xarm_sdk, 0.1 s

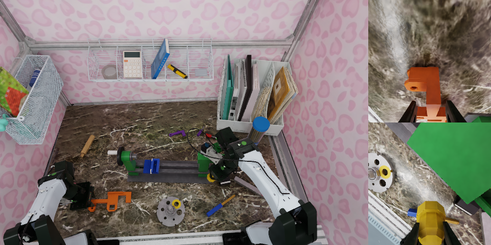R 225 -183 155, 2 29 -96, 61 -76 -22, 28. L 179 326 46, 1 -20 -98, 100 2 1, 35. Camera -88 -45 979, 57 -3 -82, -5 -100 0
right.set_servo_cartesian([224.8, -182.8, 154.7, -167.0, -11.3, 36.0])
right.set_gripper_position(255)
left.set_servo_cartesian([178.9, 326.3, 46.3, 179.7, 11.8, 91.2])
left.set_gripper_position(315)

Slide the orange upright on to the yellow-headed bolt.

right.set_servo_cartesian([224.7, -182.7, 154.8, -167.0, -11.4, 35.9])
right.set_gripper_position(0)
left.set_servo_cartesian([180.5, 323.6, 38.2, 179.6, 11.7, 91.8])
left.set_gripper_position(309)
